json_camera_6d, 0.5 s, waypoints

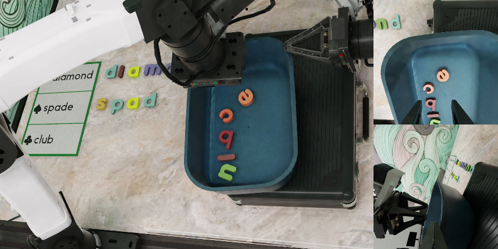R 162 -119 773, -91 3 42, 42 20 89, 0. L 58 -69 773, 36 28 89, 93 -2 -37, 37. Camera 779, -36 -43 -83
{"right": {"position": [0.162, -0.119, 0.773], "rotation": [0.060, -0.979, 0.197, 0.418, 0.204, 0.885], "gripper": 0.000}, "left": {"position": [0.058, -0.069, 0.773], "rotation": [0.082, -0.960, 0.268, 0.929, -0.024, -0.369], "gripper": 0.037}}

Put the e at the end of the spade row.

{"right": {"position": [0.162, -0.119, 0.773], "rotation": [0.059, -0.979, 0.196, 0.417, 0.203, 0.886], "gripper": 0.000}, "left": {"position": [0.095, -0.044, 0.829], "rotation": [0.120, -0.979, 0.163, 0.926, 0.052, -0.375], "gripper": 0.036}}
